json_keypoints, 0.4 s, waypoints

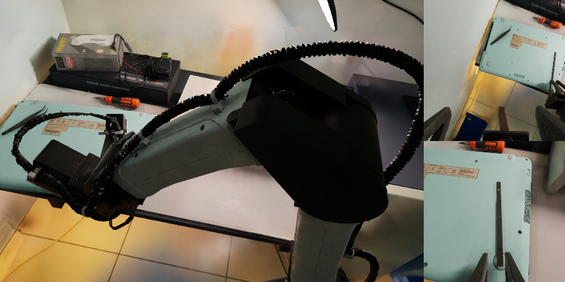R 276 52 54, 73 -6 -68, -9 -100 -2, 19. L 276 283 301, 45 2 -89, 2 -100 -2, 94. Camera -82 1 553, 62 -21 -75, -21 -97 10
{"right": {"points": [188.4, 59.5, 135.9, 277.9, 71.7, 54.5, 274.3, 33.2, 53.9]}, "left": {"points": [221.9, 280.4, 408.4, 277.5, 226.3, 300.5, 275.1, 340.3, 302.4]}}

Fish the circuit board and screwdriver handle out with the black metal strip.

{"right": {"points": [186.0, 57.6, 120.4, 274.4, 68.7, 37.7, 271.1, 30.2, 38.0]}, "left": {"points": [221.9, 280.3, 408.4, 277.5, 226.3, 300.5, 275.1, 340.2, 302.4]}}
